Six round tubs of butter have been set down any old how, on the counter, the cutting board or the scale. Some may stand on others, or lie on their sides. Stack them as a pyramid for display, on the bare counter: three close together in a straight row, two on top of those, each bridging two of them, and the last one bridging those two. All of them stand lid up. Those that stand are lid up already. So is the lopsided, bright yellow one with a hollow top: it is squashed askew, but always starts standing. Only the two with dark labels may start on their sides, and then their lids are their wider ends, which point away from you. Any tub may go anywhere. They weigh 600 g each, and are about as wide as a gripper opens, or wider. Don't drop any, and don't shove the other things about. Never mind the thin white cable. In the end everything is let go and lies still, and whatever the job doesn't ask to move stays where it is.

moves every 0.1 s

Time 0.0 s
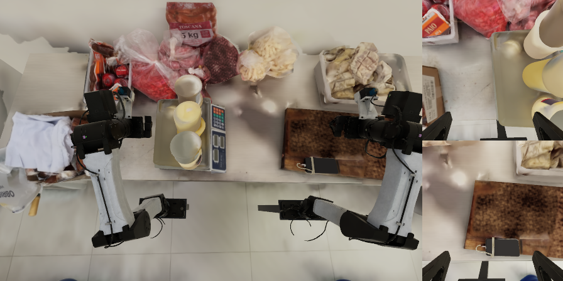C573 R613663315501588548600500498095 L437662316501587548600501496095

R486499500502497501500
R473498501503493502500
R451498499505484503500
R439495496507478504500
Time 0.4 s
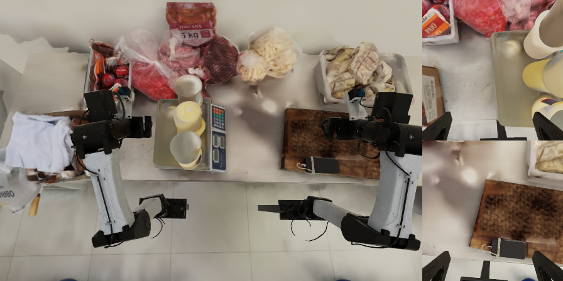C573 R604664315494588548600501510095 L437662316501587548600501496095

R428495494508473505500
R423495493508470506500
R420497494507468507500
R419498495506467508500
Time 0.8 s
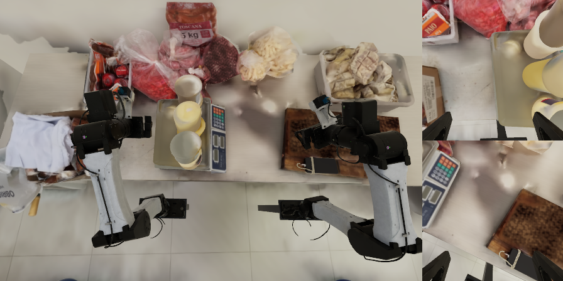C573 R582664311477585547592503539095 L437662316501587548600501496095

R418496495506467508500
R416494494507466509500
R416496493506466509500
R416496491506466510500
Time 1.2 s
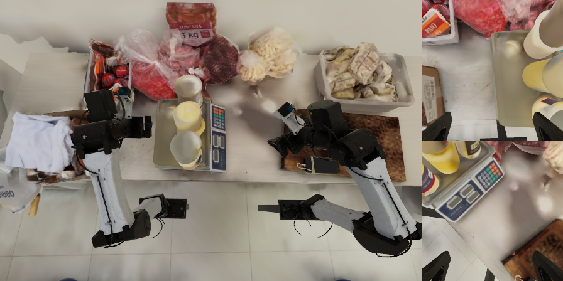C573 R556664308456581538572506569095 L437662316501587548600501496095

R416497489505466510500
R416496488504465511500
R416494487504465511500
R416490486504465512500
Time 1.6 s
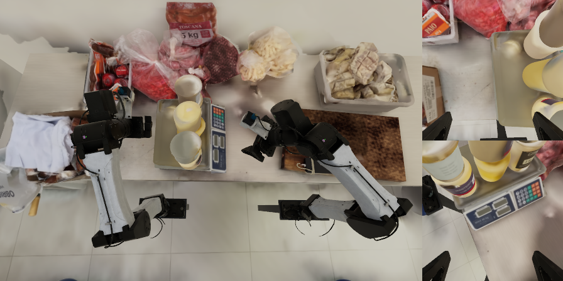C573 R528668303440578517540511591095 L437662316501587548600501496095

R420490486503467513500
R424492486502469512500
R433493489502474511500
R440493491502478510500
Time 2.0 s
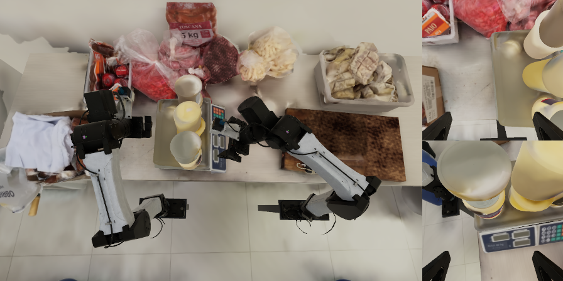C573 R506669300433574499512513598095 L437662316501587548600501496095

R458497493501485508500
R473501495500491505500
R486500496500495504500
R490497497500496503500
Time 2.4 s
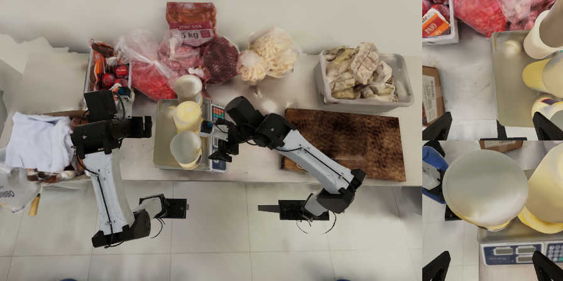C573 R499671299431572494505513599095 L437662316501587548600501496095

R492496497500496503500
R492496497500496503500
R492495497500496503500
R493495497500497503500
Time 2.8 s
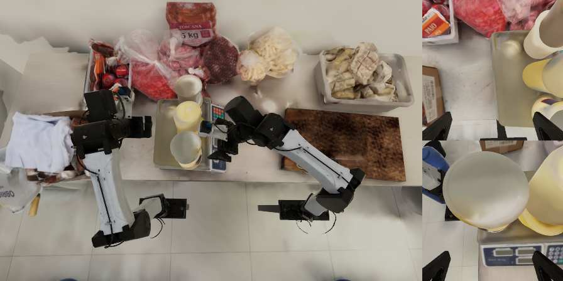C573 R498671299431572493504513599095 L437662316501587548600501496095

R494496497500497503500
R496497498
R497498499
hold
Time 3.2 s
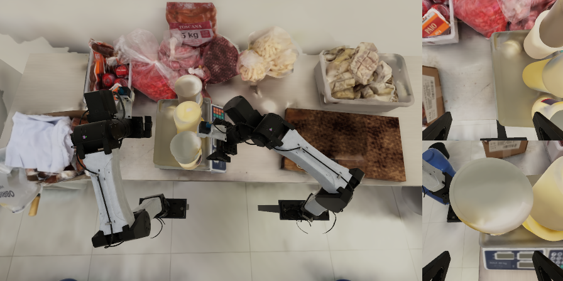C573 R497670298430570491501513599095 L437662316501587548600501496095

hold
hold
hold
hold
R489503502501502501500
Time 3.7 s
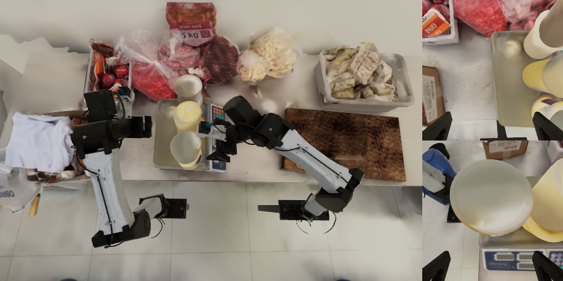C573 R497670298429570491501513599095 L437662316501587548600501496095

R477505504502503501500
R467512502501503501500
R464517503501503500500
R470517504501504499500
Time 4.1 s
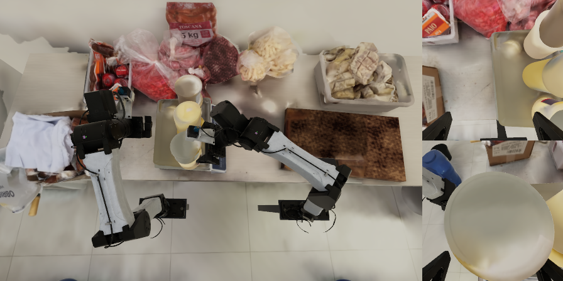C573 R487674296429569490498513599095 L437662316501587548600501496095

R475514505501504499500
R482508505501504500500
R486506503
R491504501500502500500
